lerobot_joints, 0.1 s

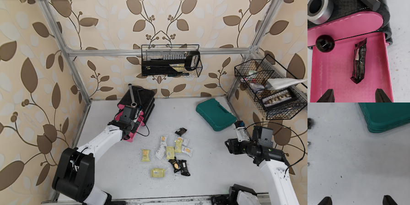R joints -19 47 42 -48 -15 -19, 235 -339 180, 64 5 -76, 8 -100 0, 55. L joints -22 87 60 -21 -14 19, 399 189 168, 70 -1 -72, -42 -82 -39, 46. Camera -127 76 870, 69 -2 -72, -4 -100 0
{"right_j1.pos": -18.8, "right_j2.pos": 46.5, "right_j3.pos": 42.1, "right_j4.pos": -47.7, "right_j5.pos": -14.7, "right_j6.pos": -18.6, "right_grip.pos": 61, "left_j1.pos": -21.8, "left_j2.pos": 87.3, "left_j3.pos": 60.5, "left_j4.pos": -21.2, "left_j5.pos": -14.4, "left_j6.pos": 18.6, "left_grip.pos": 51}

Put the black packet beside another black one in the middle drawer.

{"right_j1.pos": -18.8, "right_j2.pos": 46.5, "right_j3.pos": 42.1, "right_j4.pos": -47.7, "right_j5.pos": -14.7, "right_j6.pos": -18.6, "right_grip.pos": 62, "left_j1.pos": -33.4, "left_j2.pos": 78.5, "left_j3.pos": 59.6, "left_j4.pos": -31.9, "left_j5.pos": -21.7, "left_j6.pos": -2.6, "left_grip.pos": 59}
